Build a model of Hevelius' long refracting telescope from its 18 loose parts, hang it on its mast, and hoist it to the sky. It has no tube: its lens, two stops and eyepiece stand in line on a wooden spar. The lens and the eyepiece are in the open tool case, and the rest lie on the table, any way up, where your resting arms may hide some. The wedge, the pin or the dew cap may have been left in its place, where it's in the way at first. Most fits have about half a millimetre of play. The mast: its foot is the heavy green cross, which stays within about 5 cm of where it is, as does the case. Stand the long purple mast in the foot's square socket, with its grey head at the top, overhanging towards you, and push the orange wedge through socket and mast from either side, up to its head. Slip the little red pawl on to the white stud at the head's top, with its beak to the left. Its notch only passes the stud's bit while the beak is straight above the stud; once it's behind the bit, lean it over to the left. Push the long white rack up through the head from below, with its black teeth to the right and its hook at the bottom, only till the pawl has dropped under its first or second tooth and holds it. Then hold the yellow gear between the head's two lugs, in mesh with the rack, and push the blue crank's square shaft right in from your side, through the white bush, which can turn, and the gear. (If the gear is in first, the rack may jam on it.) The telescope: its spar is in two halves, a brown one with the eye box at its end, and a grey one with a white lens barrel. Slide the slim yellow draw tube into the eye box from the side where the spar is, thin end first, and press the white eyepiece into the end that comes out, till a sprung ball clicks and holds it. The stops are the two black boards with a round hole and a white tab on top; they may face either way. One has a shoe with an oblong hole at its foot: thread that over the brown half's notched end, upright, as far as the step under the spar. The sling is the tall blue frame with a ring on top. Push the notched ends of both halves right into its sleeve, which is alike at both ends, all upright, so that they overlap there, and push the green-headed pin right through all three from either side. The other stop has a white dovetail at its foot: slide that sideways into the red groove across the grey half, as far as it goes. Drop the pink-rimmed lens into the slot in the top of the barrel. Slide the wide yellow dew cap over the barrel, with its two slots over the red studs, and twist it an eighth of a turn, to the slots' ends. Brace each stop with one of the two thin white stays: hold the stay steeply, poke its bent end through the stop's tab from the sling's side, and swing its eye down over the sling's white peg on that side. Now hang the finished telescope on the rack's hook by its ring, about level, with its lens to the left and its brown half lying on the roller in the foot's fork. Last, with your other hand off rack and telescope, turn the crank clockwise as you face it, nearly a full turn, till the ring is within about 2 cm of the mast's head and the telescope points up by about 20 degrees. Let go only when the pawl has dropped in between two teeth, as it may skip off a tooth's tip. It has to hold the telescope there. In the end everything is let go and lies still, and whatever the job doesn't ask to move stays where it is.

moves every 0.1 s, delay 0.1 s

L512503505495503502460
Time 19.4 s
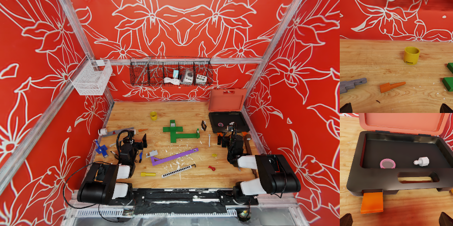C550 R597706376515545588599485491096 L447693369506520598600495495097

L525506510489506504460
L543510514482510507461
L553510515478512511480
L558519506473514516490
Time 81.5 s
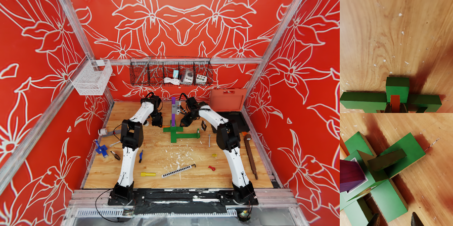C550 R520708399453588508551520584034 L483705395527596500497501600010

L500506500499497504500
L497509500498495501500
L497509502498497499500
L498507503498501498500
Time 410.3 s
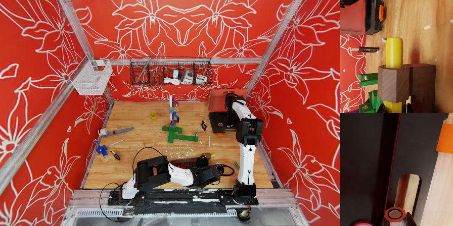C550 R609710396524597492519487403022 L551707337527544586506588453024

R468485470500504499490
R470488467500505499490
R480489478502505499490
R481489476502505499490
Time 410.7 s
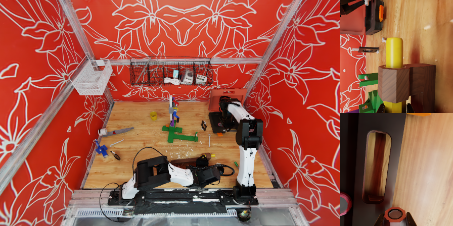C550 R599708385525596487517483403022 L551707337527544586506588453024

R480490473502505499490
R476492464500505499490
R481491474501504500490
R483492473501504500490
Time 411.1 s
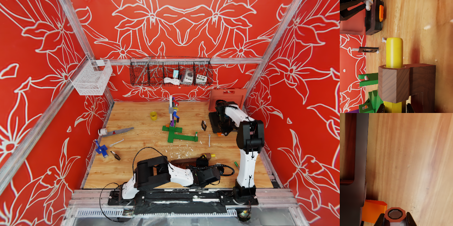C550 R593707376526595485515480403022 L551707337527544586506588453024

R484495468501504500490
R481497458499505499490
R484495470500504500490
R485495471501504500490
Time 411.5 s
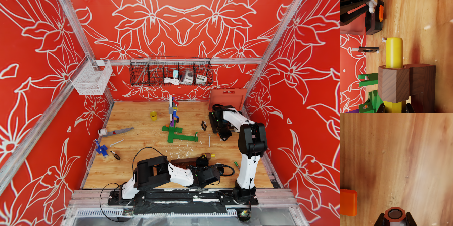C550 R589707366528594482514478403022 L551707337527544586506588453024

R487498466500505500490
R487500456498505499490
R488498468500504500490
R489498472501504500490
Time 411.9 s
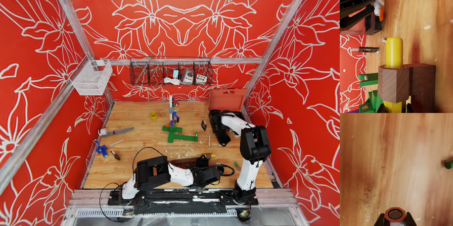C550 R586708356529593479512475404022 L551707337527544586506588453024

R492499474501504500490
R492500472500504500490
R492500475500504500490
R494499481500503500490
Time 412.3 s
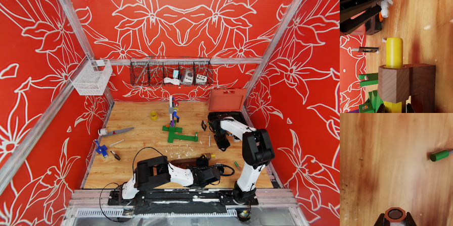C550 R584709349530593479510475404022 L551707337527544586506588453024

R494499484500503501490
R493499485
R493499485
R492498485500503500490
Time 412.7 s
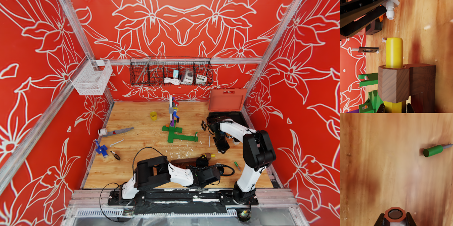C550 R583709346530593478509475404022 L551707337527544586506588453024

R493498485
R493499485
R495498485
R497498488
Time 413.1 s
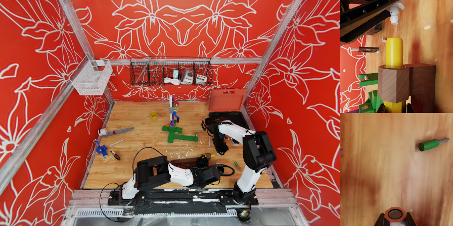C550 R581710344530593478508475404022 L551707337527544586506588453024

R498497491
R498498492
R498498492
R498498492
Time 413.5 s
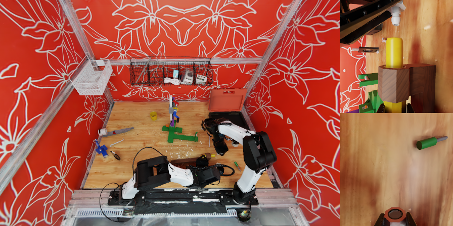C550 R581710343530593478507475403022 L551707337527544586506588453024

R499497493
R499498495
R500499496
R501500497
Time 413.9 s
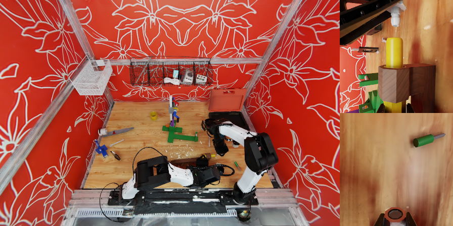C550 R580709342529593479506476403022 L551707337527544586506588453024

R501500497
R501499498
R501499498
hold
hold
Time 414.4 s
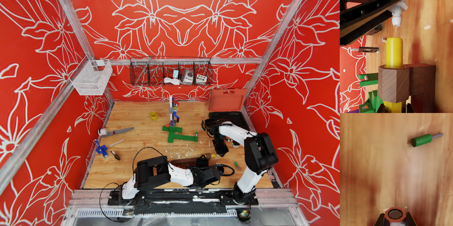C550 R580709342529593478506475403022 L551707337527544586506588453024

hold
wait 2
R497501501500498500490
R494501501501497500490
R494501501
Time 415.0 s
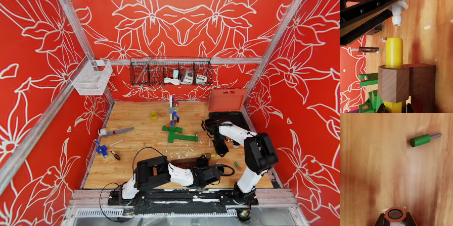C550 R580709341529593478507475403022 L551707337527544586506588453024

R493502501501497500490
R493502502502498500490
R495502502
R497502503
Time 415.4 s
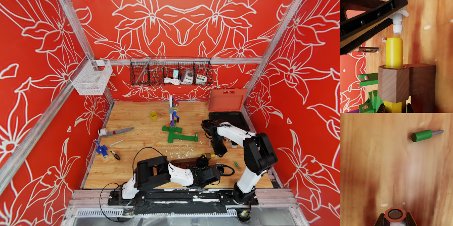C550 R578709341530593479511475404022 L551707337527544586506588453024

R499502503
R499502503
R499502503
R499502503
R499502503
R499502503
R499501503
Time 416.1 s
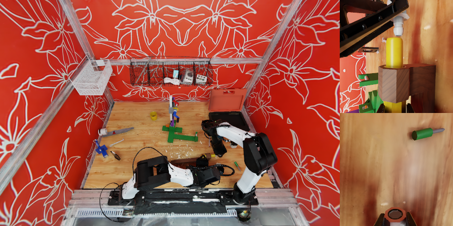C550 R578709341530593480510476403022 L551707337527544586506588453024

R500501502
hold
hold
hold
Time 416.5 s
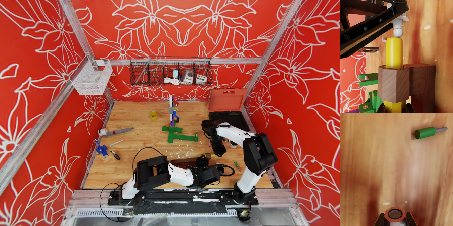C550 R577709342530593481510477403022 L551707337527544586506588453024

hold
R502497500500499501490
R503495499
R503495499
R502495499
R502496499
R502497498
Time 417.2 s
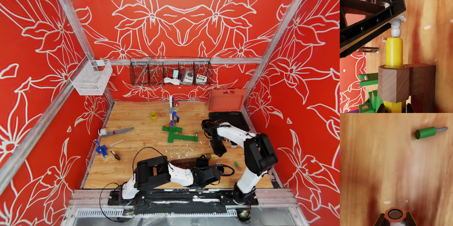C550 R577709342529594482510478403022 L551707337527544586506588453024

R502497498
R502497498
R502497498
R502498498
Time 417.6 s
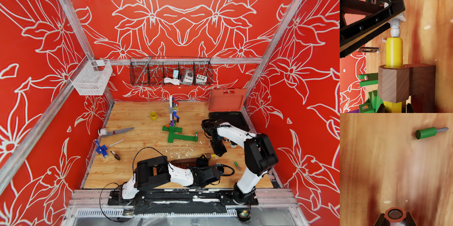C550 R577708342529594482511478403022 L551707337527544586506588453024

R502499499
R502499499
hold
hold
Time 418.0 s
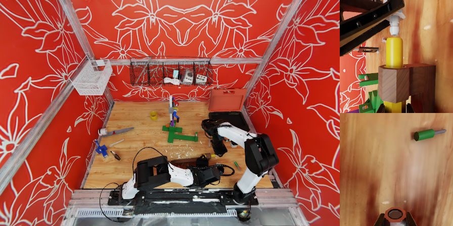C550 R578708341529594481512477403022 L551707337527544586506588453024

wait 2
R497500501
R495500500500499500490
R494500500
R493500501
R492500501
R491500501
R492500502
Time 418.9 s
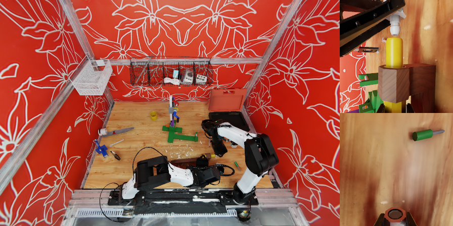C550 R577708341530593481513476404022 L551707337527544586506588453024

R494500503
R495501502
R495501502
R495501502
R495501502
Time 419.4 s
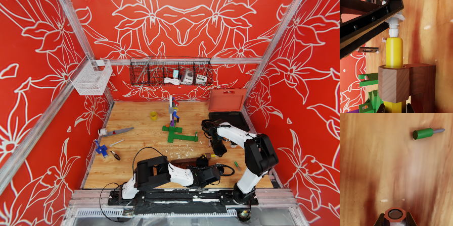C550 R577708341530594482513477403022 L551707337527544586506588453024

R496502501
R497503500
R498502500
hold
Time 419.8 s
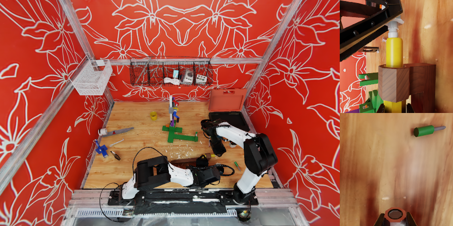C550 R576708341530594481512477404022 L551707337527544586506588453024

hold
hold
R498501501500500500507
R495501500
R493501500500500501500
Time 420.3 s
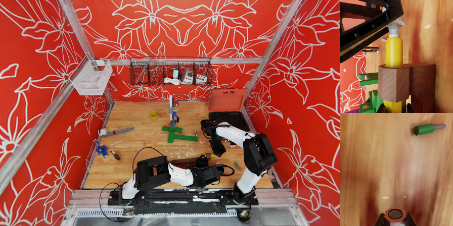C550 R575708341530594481512476404022 L551707337527544586506588453024

R491500499
R494500500
R494500500
R492500500500500502500
